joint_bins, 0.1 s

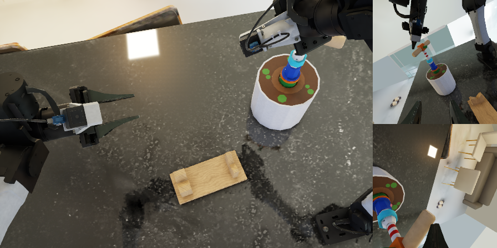R joints 22 91 114 -72 5 -84, 361 -213 362, 64 16 -75, 73 19 66, 2. L joints -19 78 65 -4 71 43, 272 87 350, -1 -99 -10, -90 5 -44, 35. Camera 5 8 844, 39 -2 -92, -24 -97 -8

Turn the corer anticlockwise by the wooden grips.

126 139 140 111 124 129 5 128 128 128 128 128 128 98
